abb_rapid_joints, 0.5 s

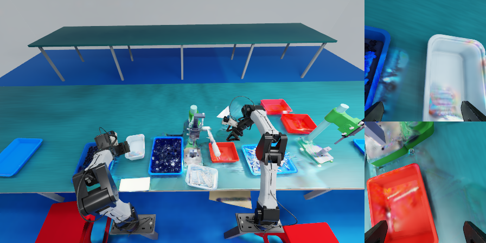R joints -3 137 129 -85 -36 -76, 458 -236 126, -1 59 -81, 95 -25 -19, 92. L joints 26 90 53 -15 14 2, 377 446 108, 64 4 -76, 25 -95 16, 91. Camera -107 59 876, 68 0 -74, -1 -100 -1
T_ROB_R: MoveAbsJ [-3.0,137.1,129.2,-85.1,-36.1,-75.9], vmax, fine, tool0;
T_ROB_R: g_MoveTo 91.6;
T_ROB_L: MoveAbsJ [26.0,90.3,53.1,-14.7,14.3,2.5], vmax, fine, tool0;
T_ROB_L: g_MoveTo 91.2;

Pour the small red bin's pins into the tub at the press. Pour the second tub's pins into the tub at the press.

T_ROB_R: g_MoveTo 91.8;
T_ROB_L: MoveAbsJ [25.9,88.3,55.8,-15.9,12.1,1.9], vmax, fine, tool0;
T_ROB_L: g_MoveTo 92.2;
